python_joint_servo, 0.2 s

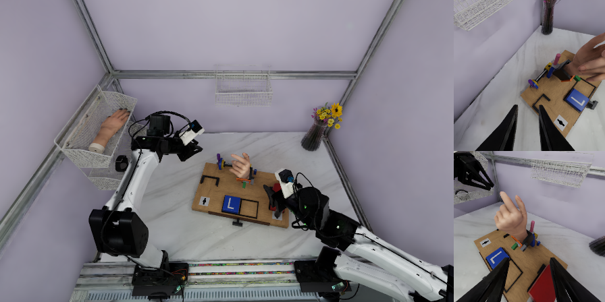R joints 50 44 37 -10 21 0, 242 -112 257, 84 44 -30, 49 -86 11, 59. L joints -4 90 89 -47 36 42, 398 171 283, 49 -63 -60, -84 -53 -12, 32. Camera -119 71 883, 63 -2 -77, -2 -100 1
right.servo_j([0.866, 0.766, 0.637, -0.178, 0.367, 0.002])
right.gripper.move(0.059)
left.servo_j([-0.078, 1.571, 1.550, -0.812, 0.626, 0.735])
left.gripper.move(0.032)

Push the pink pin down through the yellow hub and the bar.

right.servo_j([0.977, 0.778, 0.684, -0.324, 0.608, 0.184])
left.servo_j([-0.106, 1.690, 1.647, -0.848, 0.747, 0.818])
